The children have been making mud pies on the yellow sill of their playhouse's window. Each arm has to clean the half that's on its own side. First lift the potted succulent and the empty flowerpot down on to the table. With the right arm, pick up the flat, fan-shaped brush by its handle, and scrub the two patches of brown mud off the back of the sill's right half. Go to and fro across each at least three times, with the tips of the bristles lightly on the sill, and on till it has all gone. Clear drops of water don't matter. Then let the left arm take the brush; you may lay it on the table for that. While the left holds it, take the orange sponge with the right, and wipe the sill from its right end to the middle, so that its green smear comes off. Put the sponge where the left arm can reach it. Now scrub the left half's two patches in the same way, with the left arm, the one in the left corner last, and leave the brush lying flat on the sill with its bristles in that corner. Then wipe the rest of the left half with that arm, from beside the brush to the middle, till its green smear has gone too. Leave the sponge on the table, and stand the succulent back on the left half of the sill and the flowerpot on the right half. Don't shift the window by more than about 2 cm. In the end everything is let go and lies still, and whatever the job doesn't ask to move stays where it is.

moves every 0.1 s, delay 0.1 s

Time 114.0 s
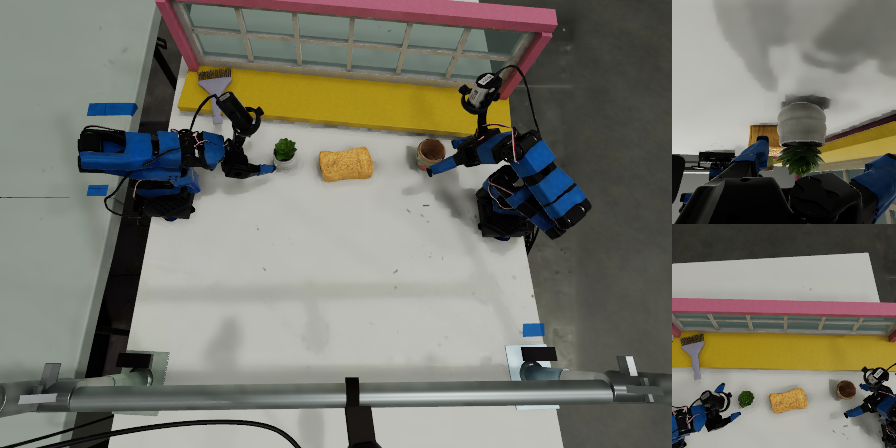C570 R560648342465581547580500560091 L471654336572567519524503403083

R492526511497500498500 L520520505
R492524507497499498495 L518519506500500502495
R492522503496497497495 L515515507500499501495
R493514500497496498485 L508508507500498500484
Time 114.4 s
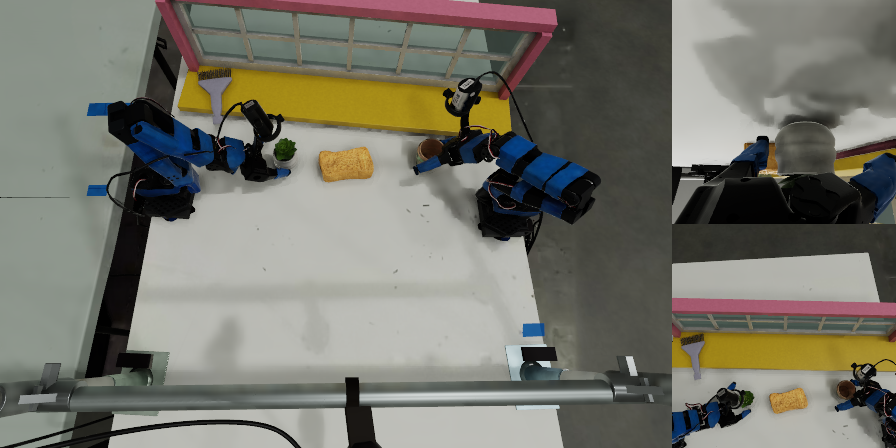C570 R556657347465581548580500560089 L478661338570568519524503403081

R494508497498496498488 L503502506500498499487
R495502498500497500460 L502499503500499499460
R497501499500498500460 L503499501500500499460
R498499500500499500460 L503498501500500498460
